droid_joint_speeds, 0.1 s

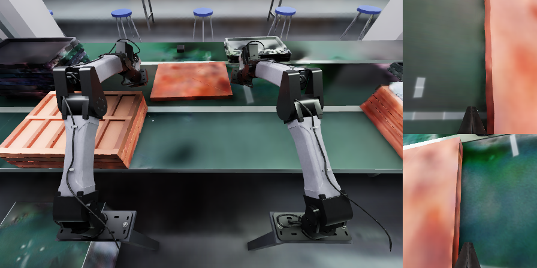R joints 11 151 132 -24 -2 14, 666 -172 49, 70 17 -69, 4 -98 -21, 0. L joints 1 148 132 -36 7 -9, 644 300 48, 60 -12 -79, 6 -98 19, 0. Camera -86 -5 551, 62 2 -79, 1 -100 -1

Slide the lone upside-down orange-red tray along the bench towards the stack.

[0.00, 0.00, 0.00, 0.00, 0.00, 0.00, 1.00, -0.01, 0.02, 0.04, -0.06, -0.04, -0.02, 1.00]
